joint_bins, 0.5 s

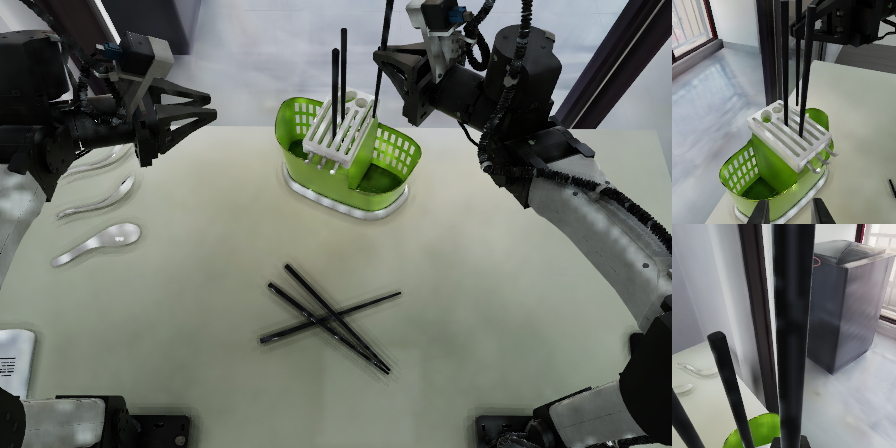R joints 20 93 73 11 -31 -3, 442 -61 325, 63 77 -14, 77 -64 -4, 6. L joints 0 84 74 -25 63 32, 368 161 317, 37 -89 -26, -92 -39 0, 21. Camera -21 2 840, 41 -1 -91, 0 -100 1

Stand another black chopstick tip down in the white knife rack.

128 130 127 129 127 128 0 128 128 128 128 128 128 57
